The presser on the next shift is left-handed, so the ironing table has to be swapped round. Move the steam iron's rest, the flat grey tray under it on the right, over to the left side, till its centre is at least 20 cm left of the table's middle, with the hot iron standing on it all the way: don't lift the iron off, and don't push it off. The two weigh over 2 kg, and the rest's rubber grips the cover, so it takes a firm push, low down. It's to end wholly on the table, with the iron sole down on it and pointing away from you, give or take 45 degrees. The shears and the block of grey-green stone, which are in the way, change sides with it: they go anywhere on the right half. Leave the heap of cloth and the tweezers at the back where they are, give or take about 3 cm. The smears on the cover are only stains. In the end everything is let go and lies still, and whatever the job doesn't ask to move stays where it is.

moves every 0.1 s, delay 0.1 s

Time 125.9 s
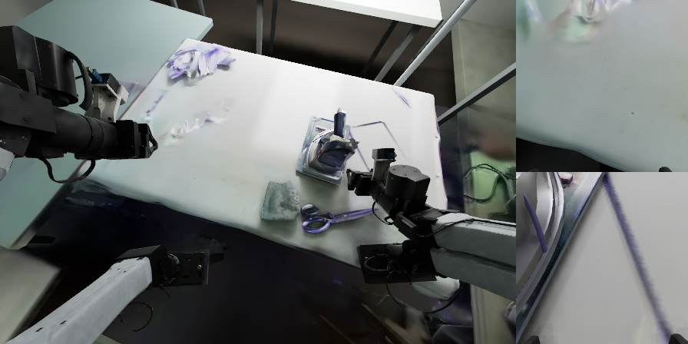C566 R591640308500562579600500500078 L436593299497592540600501504070

hold
hold
hold
hold
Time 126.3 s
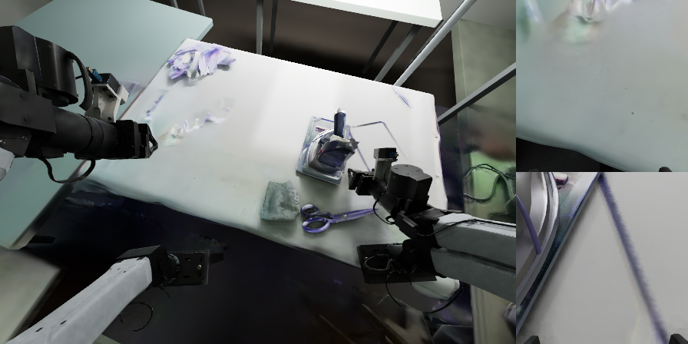C566 R591640308499562579600501500078 L436593299497592540600501504070

R502502505
R504503511501500499500
R504503517
R502498521504498500500
R499499515503498499500
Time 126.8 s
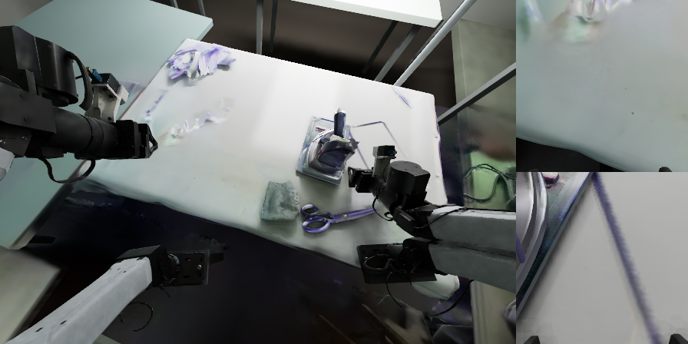C566 R593641311501563578600501499078 L436593299497592540600501504070

R495500510
R491501506
R491502504
R478501502501493504500
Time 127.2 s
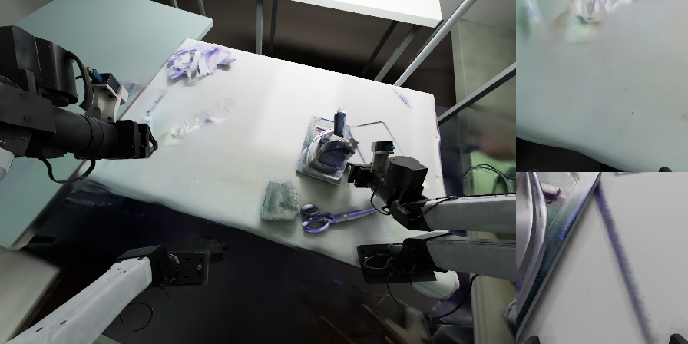C566 R591641315500561579600500501078 L436593299497592540600501504070

R468499501500487508500
R430494492499469518500
R391489483497451528500
R377483485498448529500
